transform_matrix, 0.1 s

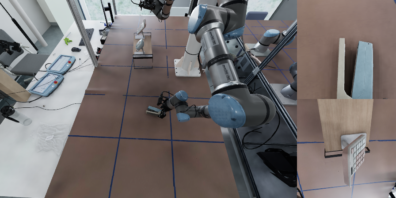R 448 -291 442, 21 -49 -85, 98 6 21, 88. L 297 581 37, 41 -9 -91, -24 -97 -1, 85. Camera 371 1116 1007, 2 -56 -83, -100 -4 0
right matrix: 0.050 0.976 0.210 0.448 0.871 0.060 -0.487 -0.291 -0.488 0.207 -0.848 0.442; gripper: 0.088
left matrix: 0.881 -0.238 0.409 0.297 -0.218 -0.971 -0.095 0.581 0.420 -0.006 -0.908 0.037; gripper: 0.085

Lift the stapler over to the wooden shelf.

right matrix: 0.051 0.977 0.209 0.448 0.871 0.059 -0.487 -0.291 -0.488 0.207 -0.848 0.442
left matrix: 0.880 -0.239 0.410 0.305 -0.218 -0.971 -0.098 0.577 0.422 -0.003 -0.907 0.023; gripper: 0.084
